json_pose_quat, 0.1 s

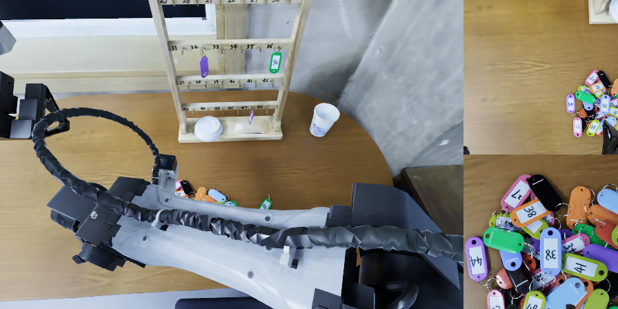R 223 121 86, 47 -2 -88, -12 -99 -4, 32. L 269 273 310, 46 0 -89, 0 -100 0, 93. Camera 55 3 548, 56 -2 -83, -2 -100 1
{"right": {"position": [0.223, 0.121, 0.086], "rotation": [0.005, -0.968, 0.065, -0.241], "gripper": 0.032}, "left": {"position": [0.269, 0.273, 0.310], "rotation": [0.002, 0.971, 0.001, 0.237], "gripper": 0.093}}

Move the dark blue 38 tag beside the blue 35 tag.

{"right": {"position": [0.217, 0.117, 0.078], "rotation": [-0.022, -0.971, 0.055, -0.231], "gripper": 0.031}}
